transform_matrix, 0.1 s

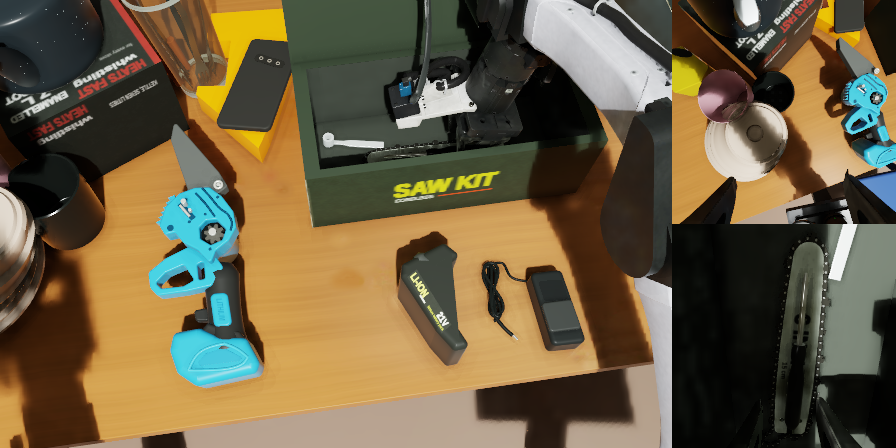R 454 -124 56, -2 22 -98, 99 16 2, 37. L 253 373 295, 45 -10 -89, -21 -98 1, 74. Camera -1 -1 711, 45 4 -89, 3 -100 -4
right matrix: -0.158 0.987 -0.017 0.454 0.963 0.158 0.218 -0.124 0.218 0.018 -0.976 0.056; gripper: 0.037
left matrix: 0.871 -0.207 0.446 0.253 -0.180 -0.978 -0.104 0.373 0.458 0.010 -0.889 0.295; gripper: 0.074

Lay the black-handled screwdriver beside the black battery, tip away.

right matrix: -0.134 0.991 -0.019 0.456 0.967 0.135 0.218 -0.125 0.218 0.011 -0.976 0.051; gripper: 0.036
left matrix: 0.871 -0.208 0.446 0.253 -0.180 -0.978 -0.104 0.373 0.458 0.010 -0.889 0.295
